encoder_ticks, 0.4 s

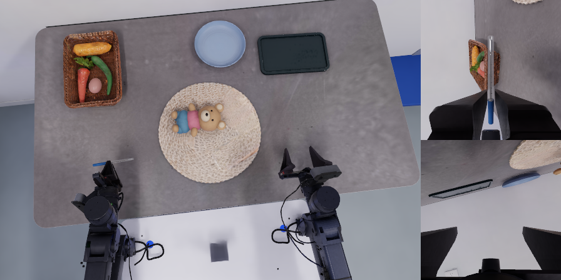R joints 2 4 0 -7 -1 14, 244 -287 128, 97 8 -22, -2 97 25, 88. L joints -6 26 12 -8 -8 -93, 262 307 145, 92 6 -39, -39 -2 -92, 7. Camera 134 16 1012, 20 -3 -98, -11 -99 1
2074,2092,2048,1963,2035,2204,88,1979,2348,2186,1962,1956,994,7

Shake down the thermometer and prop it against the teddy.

2074,2092,2048,1963,2035,2204,88,1976,2340,2188,1979,1957,1003,0
